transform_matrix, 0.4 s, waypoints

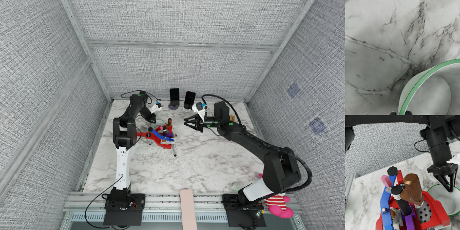R 339 -8 262, 15 96 -22, 94 -21 -26, 24. L 478 190 64, 1 -42 -91, -71 -64 29, 6. Camera -100 82 882, 62 -2 -79, 0 -100 2
right matrix: 0.298 0.942 0.152 0.339 0.167 -0.208 0.964 -0.008 0.940 -0.262 -0.220 0.262; gripper: 0.024
left matrix: 0.703 -0.711 0.011 0.478 -0.642 -0.641 -0.420 0.190 0.306 0.288 -0.908 0.064; gripper: 0.006

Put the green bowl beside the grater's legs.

right matrix: 0.300 0.942 0.149 0.339 0.168 -0.206 0.964 -0.008 0.939 -0.264 -0.220 0.261
left matrix: 0.625 -0.778 -0.057 0.460 -0.700 -0.527 -0.482 0.175 0.345 0.342 -0.874 0.067; gripper: 0.000
